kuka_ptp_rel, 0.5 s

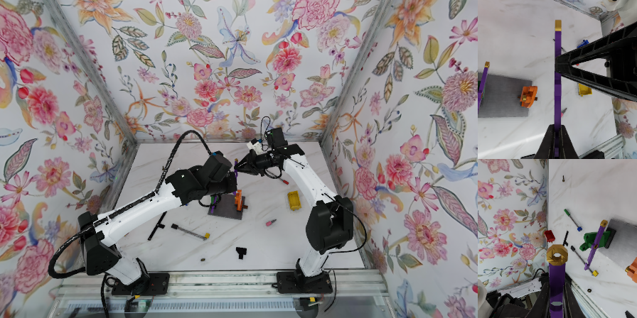R joints 16 99 90 -48 -53 34, 354 -63 268, 10 86 -50, 3 -50 -86, 14. L joints -53 94 91 -44 -7 -54, 286 -44 265, 51 -47 -72, -8 -86 50, 6. Camera -120 -61 901, 64 0 -77, -1 -100 0

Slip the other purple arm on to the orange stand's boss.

R: PTP_REL {A1 -1.10, A2 -0.08, A3 0.62, A4 -1.96, A5 -0.59, A6 -1.59}
R: GRIP(34.2)
L: PTP_REL {A1 -0.82, A2 1.09, A3 -2.77, A4 0.61, A5 -2.61, A6 1.93}
L: GRIP(0.0)
